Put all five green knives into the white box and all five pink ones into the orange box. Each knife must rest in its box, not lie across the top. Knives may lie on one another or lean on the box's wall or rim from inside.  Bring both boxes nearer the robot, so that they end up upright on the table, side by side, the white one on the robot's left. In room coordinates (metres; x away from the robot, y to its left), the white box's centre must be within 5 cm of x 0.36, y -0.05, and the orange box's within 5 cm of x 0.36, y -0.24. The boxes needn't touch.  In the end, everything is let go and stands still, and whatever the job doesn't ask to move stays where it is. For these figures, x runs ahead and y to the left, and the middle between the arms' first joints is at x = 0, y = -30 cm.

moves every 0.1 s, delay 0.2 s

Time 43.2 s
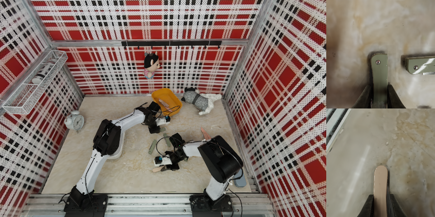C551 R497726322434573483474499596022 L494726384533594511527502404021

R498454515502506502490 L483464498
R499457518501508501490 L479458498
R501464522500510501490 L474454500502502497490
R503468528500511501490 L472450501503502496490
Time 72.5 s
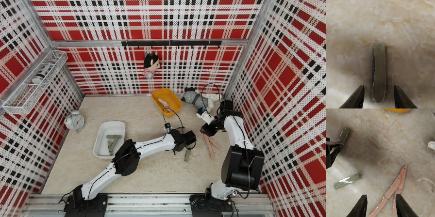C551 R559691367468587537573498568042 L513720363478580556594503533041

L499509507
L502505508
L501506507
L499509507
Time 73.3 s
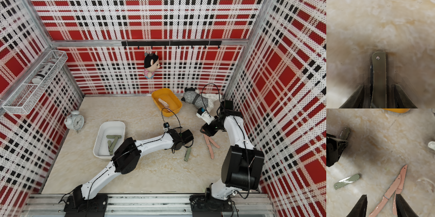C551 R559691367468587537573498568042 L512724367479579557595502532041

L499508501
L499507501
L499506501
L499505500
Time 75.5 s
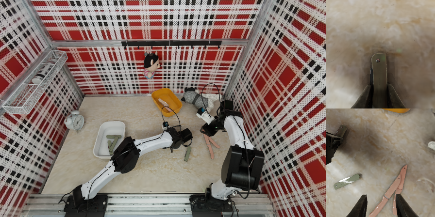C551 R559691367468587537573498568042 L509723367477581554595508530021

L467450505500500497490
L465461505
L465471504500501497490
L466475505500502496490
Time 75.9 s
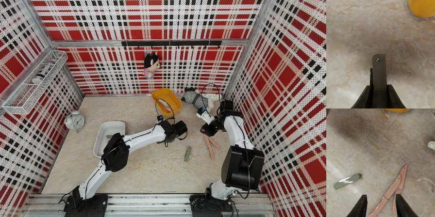C551 R559691367468587537573498568042 L500709368477582553595507531021

L468476507501502495490
L470475509502502494490
L471476509502502494490
L471477508502503494490
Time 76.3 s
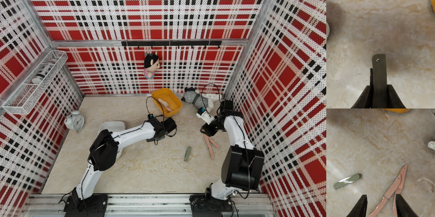C551 R559691367468587537573498568042 L486707368475584548595511530022

L470478508502503494490
L470479508501503495490
L470479509501503495490
L470480509501503495490
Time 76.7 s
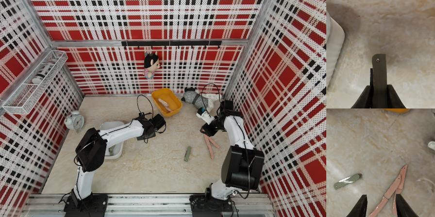C551 R559691367468587537573498568042 L475706369475585546595512529022

L468481508501503495490
L468481507501503495490
L469480508502503496490
L469481508502503496490
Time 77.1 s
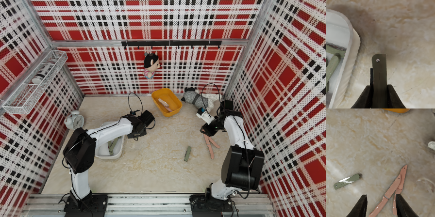C551 R559691367468587537573498568042 L461705370476588542595512528022

L469482508502504496490
L468482508501504496490
L468482508502504497490
L469482508502504497490
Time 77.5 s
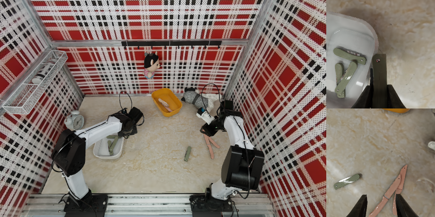C551 R559691367468587537573498568042 L448704371477589538595513527022

L468484507502504497490
L468486508503504497490
L467489508503503497490
L468492508504504497490
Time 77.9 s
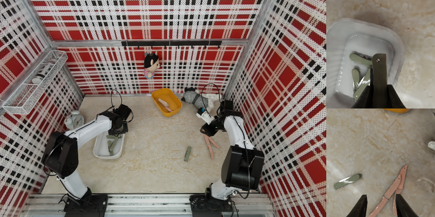C551 R559691367468587537573498568042 L436703372478591535596514526022

L471498509504504497490
L474503510505504498490
L480509512506504498490
L486512513506504498490
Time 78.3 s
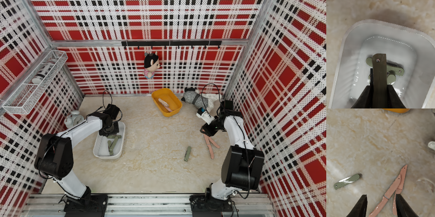C551 R559691367468587537573498568042 L424706371478592532596514525022

L493506514507503497490
L498506515507502498490
L500508514507502498490
L500511512506501498490
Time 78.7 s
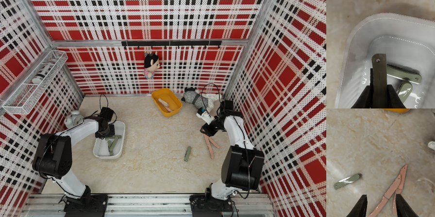C551 R559691367468587537573498568042 L417712371479593531596514523022

L499511511505501498490
L500506512505500498490
L501503512505500499490
L502503512505500499490
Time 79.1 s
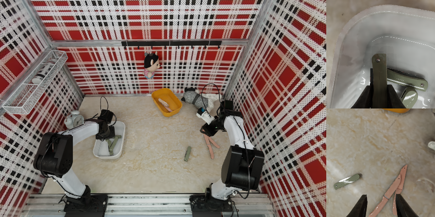C551 R559691367468587537573498568042 L417717371480593532597513522022

L501504510504500499490
L501505509504500499490
L501504509504500499490
L501501509504500499490
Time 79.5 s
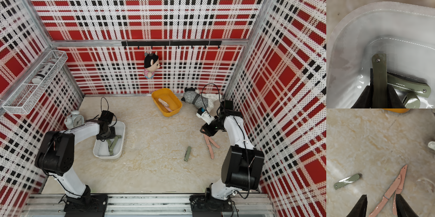C551 R559691367468587537573498568042 L417720372480592533597513522022

L501498509504500499490
L501496509504500499490
L501496508504500499490
L501497508504500499490
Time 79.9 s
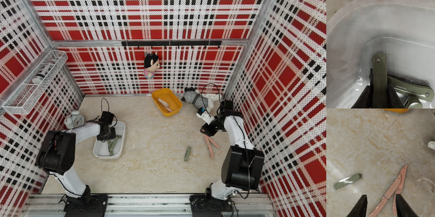C551 R559691367468587537573498568042 L417721372480592533597513522022

L501497508504499499490
L501496507503499499490
L500497505
L500498503
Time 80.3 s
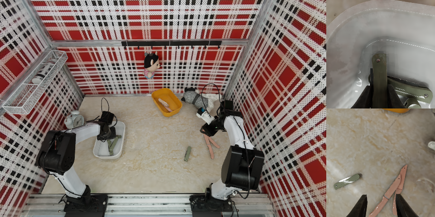C551 R559691367468587537573498568042 L417721373481592535597512522022

L500498503
L501498502
L501498502
L500498502
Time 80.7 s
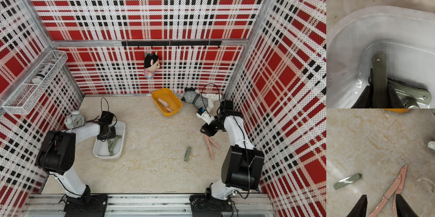C551 R559691367468587537573498568042 L417721374481592536597512522022

L501498502
L501498502
L500498501
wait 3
R493501506 L500500500500500500522
R485502512 L500500500500500500522
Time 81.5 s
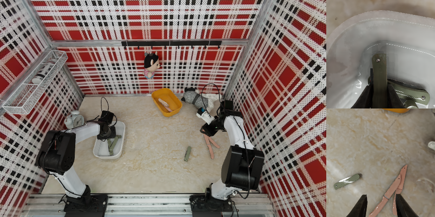C551 R559691367468587537573498568042 L417720374481591536597511522022

R477503519500501500500 L500492499500500500516
R472503525501503500500 L500485499
R473502529503505500500 L498475498
R474501531504507500500 L497467497
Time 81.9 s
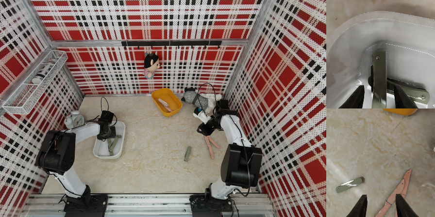C551 R555693368467588535572499570042 L417720374481591536597511523042

R474500533505508499500 L494461494
R474499534506509499500 L492459491
R474499534507509499500 L490462488501501500500
R474499535508510500500 L489465485502502500500
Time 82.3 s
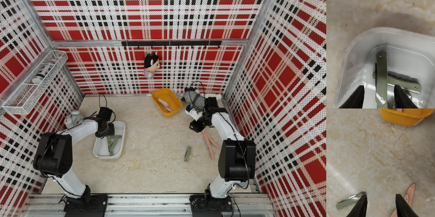C551 R545695375467587536573499569042 L416713375481592536597511523042

R474499536508511500500 L487467483504503500500
R473498537508511500500 L486468483507504500500
R473497537509511500500 L485470482510505501500
R474497537509511500500 L485475480511506501500
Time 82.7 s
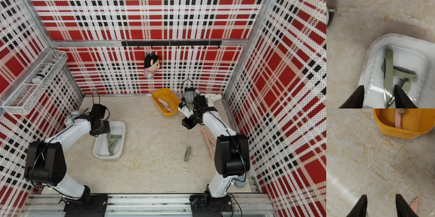C551 R534697384471586541576495564042 L412701372482590540596509525042

R474497537509511500500 L485478482512506501500
R473497537509511500500 L485476485514506500500
R472497537509511500500 L485476487514506500500
R472497536509511500500 L486476488513506501500
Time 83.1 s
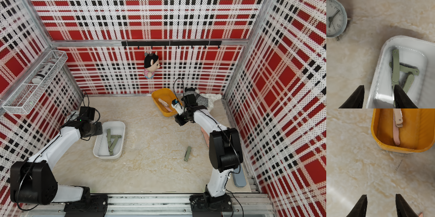C551 R525699392474584547580491559042 L406692366483585549597505525042

R472496536509510500500 L486477488511506501500
R473496536509510500500 L486478487508506501500
R473497535508509500500 L486479485505506501500
R474497533507509500500 L488482484502506501500
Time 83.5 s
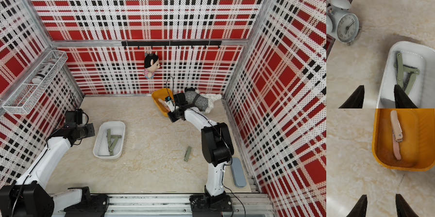C551 R515700401478582553584488553042 L400684362484579560597501524042

R482497526506507501500 L494487488501506501500
R485497522505506501500 L496485491501506501500
R488497519505506500500 L497484493502506502500
R487497520505505500500 L496484493502505502500
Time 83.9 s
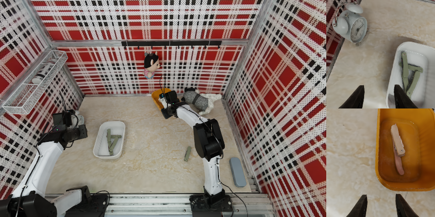C551 R507701408480580557586486549042 L395680357484578561597501524042

R487498516504504500500 L497484494503504502500
R490499513503504500500 L498486495503504501500
R492499512502504500500 L498488496503504501500
R493499511502503500500 L498488497503504502500
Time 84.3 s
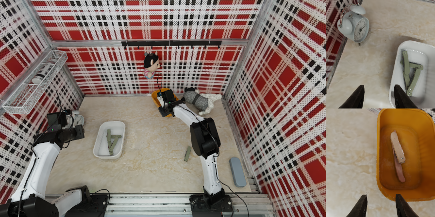C551 R503701412482578560587485547042 L393677355485578561597501523042

R492500510502503500500 L499488498503504502500
R492501509501503499500 L499487498503504502500
R493501508 L500488498503503502500
R495501507 L501489499503503502500
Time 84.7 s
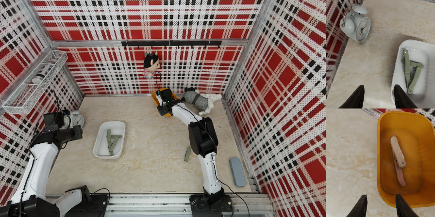C551 R502701414482578560587485546042 L392677354486578560597501522042

R498501504 L502491500504503502500
R500501504 L502491501504503502500
R500500504 L501491501504503502500
R499500505 L501492501503503502500
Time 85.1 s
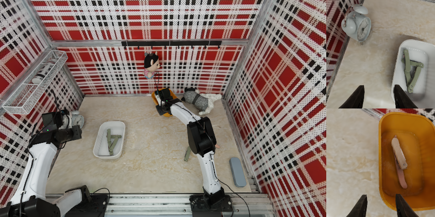C551 R500701415483578560588484546042 L391675354486579560598501522042

R499500504 L501493501503502501500
R498500503 L500495502
L500497502
L500498502
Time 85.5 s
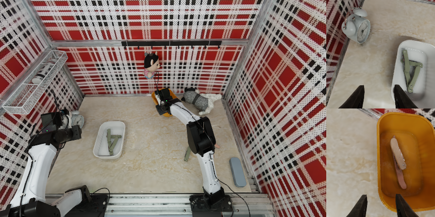C551 R500701416484578561588484544042 L392674353486577562598501520042

R500498501 L499498502
L499498502
hold
hold
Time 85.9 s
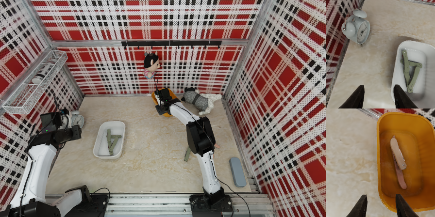C551 R500701416485578561588483544042 L392674353486577562598501520042

hold
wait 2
R496503509
R492506517501499501500
R489514525500498500500
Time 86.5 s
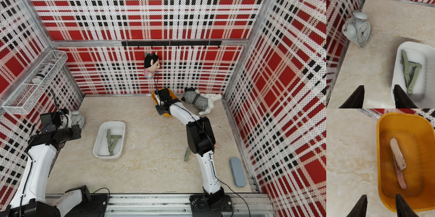C551 R500701417484577561588483544042 L391673354486576563598501520042

R490522523499497500500
R494522515497497499500
R497522509497497498500
R496517507497497499500
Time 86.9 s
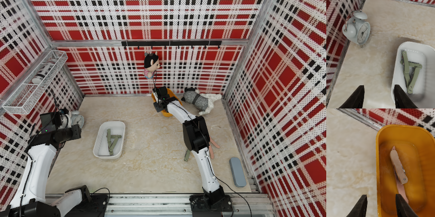C551 R496704425483575564589483543042 L391673354486576563598501520042

R496515508498497499500
R497515506498497499500
R499516503497497499500
R501513500497497499500
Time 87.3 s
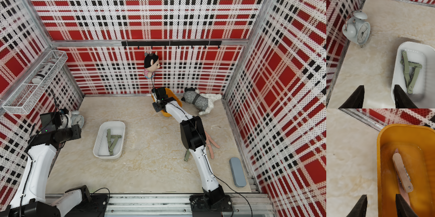C551 R494708429483575564588483544042 L391673354486576563598501520042

R500510501497497499500
R500510502497498499500
R500511504498498499500
R501514502497498499500
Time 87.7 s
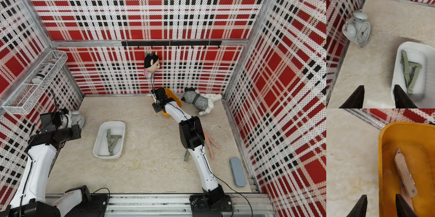C551 R493711430483575563588483545042 L391673354486576563598501520042

R503514500496498499500
R503511499497498499500
R503507498497498499500
R504506498497498499500
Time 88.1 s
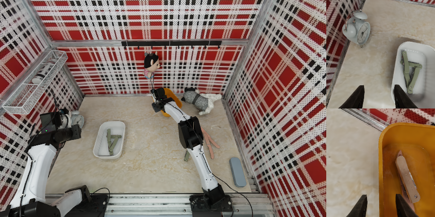C551 R492712431483575563588483545042 L391673354486576563598501520042

R504506498497498499500
R504506498498498499500
R504507498
R503506498
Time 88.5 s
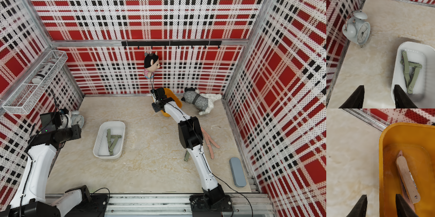C551 R492712432482576563588483545042 L391673354486576563598501520042

R501506497
R500506497
R500506497
R500505498
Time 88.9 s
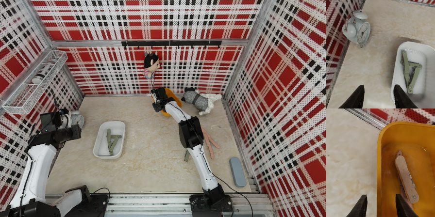C551 R493713432482576562587483546042 L391673354486576563598501520042

R500503498
hold
hold
hold
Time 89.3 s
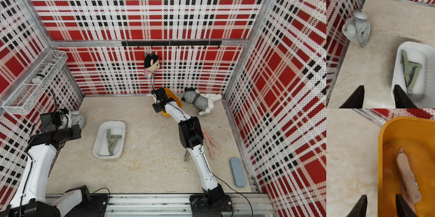C551 R493714431482577561587483547042 L391673354486576563598501520042

R499497501
R499498501
R499498501
R499498501
R500498501
R500498501
R500498501
R500498501500500500460
R500498501500500500460
R500498501500500500479
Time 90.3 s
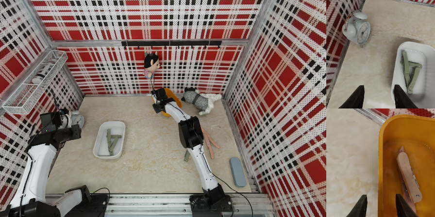C551 R493715431482577561587483547032 L391673354486576563598501520042

R499498501
R499498501
R500498501
R500488499
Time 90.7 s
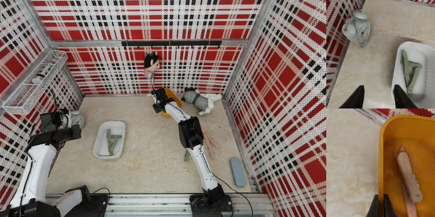C551 R493715431482577561587483547006 L391673354486576563598501520042

R499478496
R498466495
R498455496
R493452490503502502496
